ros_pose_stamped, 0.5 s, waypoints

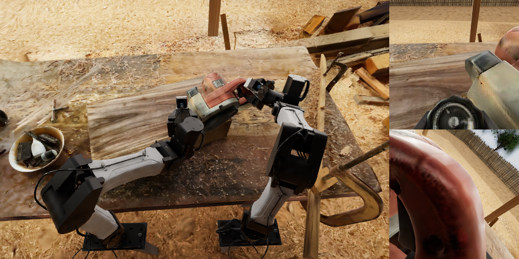R 480 -254 213, 71 68 -21, 66 -51 55, 52. L 369 -11 212, 97 5 -24, 5 -100 -3, 50. Camera -101 -49 826, 54 -1 -84, -3 -100 -1
right_pose: {position: {x: 0.4798, y: -0.2536, z: 0.2125}, orientation: {x: -0.606, y: -0.490, z: -0.624, w: 0.052}}
right_gripper: {position: 0.0517}
left_pose: {position: {x: 0.3693, y: -0.0114, z: 0.2117}, orientation: {x: -0.788, y: -0.009, z: -0.616, w: 0.026}}
left_gripper: {position: 0.0503}

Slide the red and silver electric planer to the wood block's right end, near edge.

right_pose: {position: {x: 0.4773, y: -0.3038, z: 0.2247}, orientation: {x: -0.613, y: -0.473, z: -0.633, w: -0.014}}
right_gripper: {position: 0.0110}
left_pose: {position: {x: 0.3636, y: -0.0576, z: 0.1981}, orientation: {x: -0.798, y: 0.047, z: -0.600, w: -0.012}}
left_gripper: {position: 0.0077}
